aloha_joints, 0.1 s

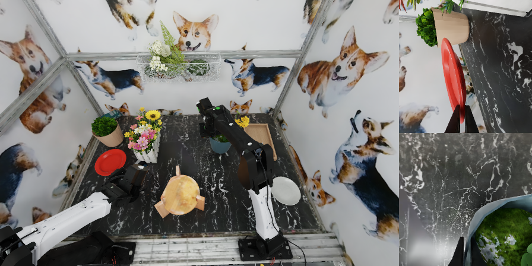R joints 23 127 123 -65 8 20, 480 -112 136, 38 2 -93, 7 -100 1, 8. L joints -32 68 32 -20 -61 35, 280 302 132, 69 60 -41, -28 -30 -91, 6. Camera -60 -50 794, 64 -1 -77, -2 -100 0
[-0.565, 1.182, 0.555, -0.355, -1.064, 0.612, 0.07, 0.404, 2.220, 2.155, -1.134, 0.136, 0.344, 0.09]

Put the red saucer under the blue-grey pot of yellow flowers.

[-0.704, 1.205, 0.692, -0.694, -1.171, 0.349, 0.00, 0.373, 2.181, 2.191, -1.171, 0.135, 0.303, 0.00]
